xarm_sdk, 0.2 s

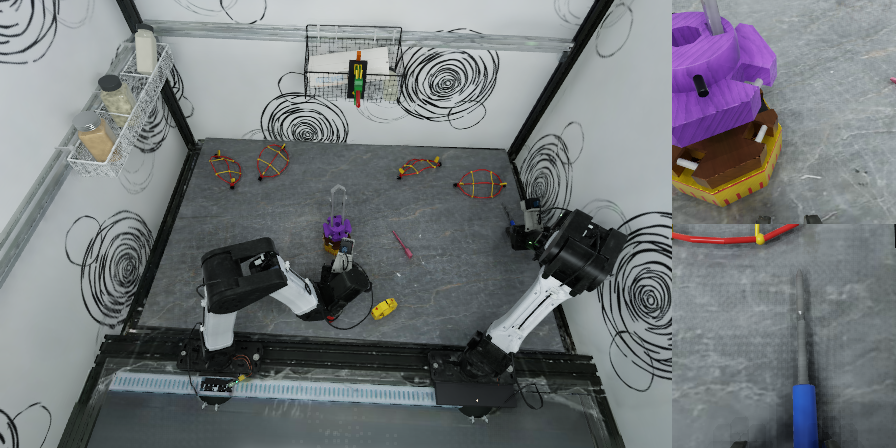R 410 -505 16, 73 13 -67, 15 -99 -4, 35. L 263 4 55, 89 -18 -42, -19 -98 0, 16. Camera -197 24 930, 55 1 -84, 4 -100 1
right.set_servo_cartesian([410.2, -505.4, 16.4, -176.9, -48.1, 6.1])
right.set_gripper_position(331)
left.set_servo_cartesian([262.6, 3.8, 54.6, 179.4, -65.0, -10.6])
left.set_gripper_position(152)

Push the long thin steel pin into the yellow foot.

right.set_servo_cartesian([417.7, -512.4, 14.4, -179.4, -47.6, 7.8])
right.set_gripper_position(326)
left.set_servo_cartesian([262.7, 3.8, 54.7, 179.4, -65.0, -10.6])
left.set_gripper_position(148)
